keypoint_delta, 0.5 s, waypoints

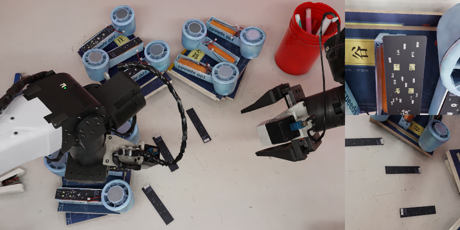R 149 518 225, -75 66 -1, -34 -37 86, 73. L -141 601 191, -10 99 4, -3 4 -100, 19. Camera 711, 1 90 44, 100 -1 0

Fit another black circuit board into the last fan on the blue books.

R500500500500501496498497504 L493521520491497509491500471
